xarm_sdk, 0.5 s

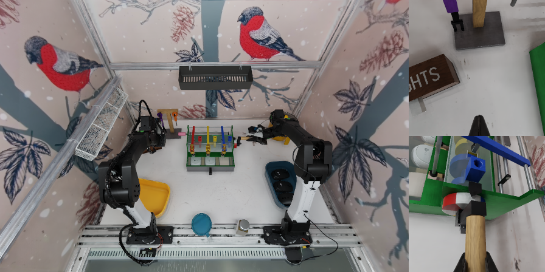R 448 -189 138, 23 74 -64, 94 0 34, 17. L 432 304 139, 57 -9 -81, -10 -99 3, 1. Camera -150 55 848, 66 1 -75, 0 -100 -1
right.set_servo_cartesian([447.6, -188.8, 137.7, 151.8, -43.8, 110.1])
right.set_gripper_position(157)
left.set_servo_cartesian([432.4, 304.1, 139.2, 177.7, -35.4, -4.6])
left.set_gripper_position(8)

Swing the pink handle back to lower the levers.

right.set_servo_cartesian([447.5, -188.6, 137.9, 152.0, -43.8, 110.0])
right.set_gripper_position(39)
left.set_servo_cartesian([425.4, 225.4, 142.6, 179.7, -39.8, -29.9])
left.set_gripper_position(0)
